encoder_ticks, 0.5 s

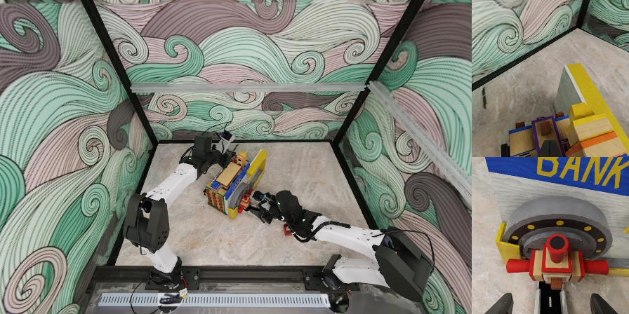R joints 45 74 32 12 -7 -17, 254 -22 127, 52 69 -50, 85 -50 19, 63. L joints -18 97 77 -10 28 10, 446 73 239, 57 -69 -45, -74 -67 9, 0. Camera -116 52 876, 65 1 -76, 0 -100 -1
2556,2895,2416,2181,1968,1860,63,1838,3152,2922,1935,2371,2161,0

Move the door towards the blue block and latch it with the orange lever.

2556,2897,2427,2185,1976,1863,62,1838,3152,2922,1935,2371,2161,0
